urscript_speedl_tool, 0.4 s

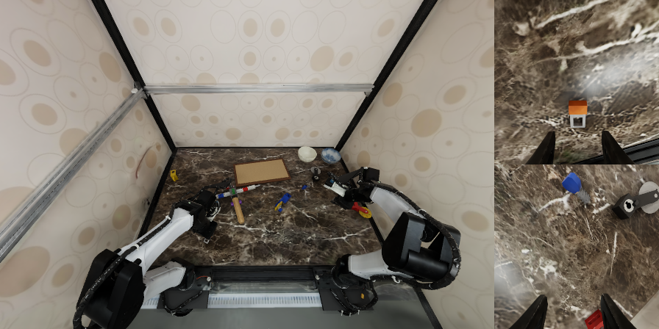R 432 708 375, -17 90 40, 60 -23 77, 50. L -176 738 222, 3 100 3, 90 -1 -43, 46. Camera 799, 0 77 63, 100 0 0

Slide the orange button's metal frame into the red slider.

speedl(in_tool([-0.075, 0.048, -0.008, 0.13, -0.47, -0.49]), a=5) # right
rq_move(121) # right
speedl(in_tool([-0.001, 0.000, 0.001, 0.00, 0.00, 0.00]), a=5) # left
rq_move(131) # left
